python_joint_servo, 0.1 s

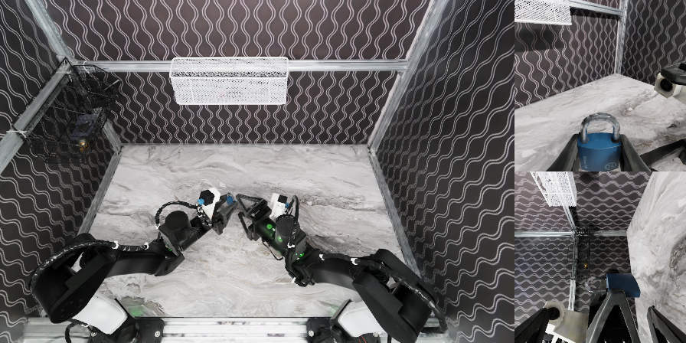R joints 44 80 26 53 -2 91, 293 -18 212, 70 71 -2, -3 0 -100, 92. L joints -39 90 28 61 6 0, 325 21 192, 72 -70 -3, -70 -72 1, 37. Camera -121 -66 892, 63 0 -78, 0 -100 0
right.servo_j([0.767, 1.404, 0.453, 0.931, -0.034, 1.583])
right.gripper.move(0.092)
left.servo_j([-0.685, 1.576, 0.490, 1.068, 0.097, 0.003])
left.gripper.move(0.037)

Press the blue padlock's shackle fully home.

right.servo_j([0.770, 1.378, 0.450, 0.887, -0.032, 1.584])
right.gripper.move(0.094)
left.servo_j([-0.686, 1.571, 0.491, 1.072, 0.095, 0.007])
left.gripper.move(0.000)
